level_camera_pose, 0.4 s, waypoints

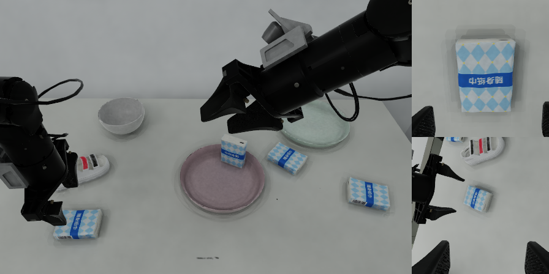R 24 259 299, -73 66 18, 68 67 31, 53. L -243 435 288, 2 100 0, -5 0 100, 73. Camera 527, 0 70 71, 100 0 0
R506565325427566518568567531053 L439609322502600500495500600073

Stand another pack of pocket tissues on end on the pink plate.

R504563322425564516566571524052 L438609322500600499495501600074
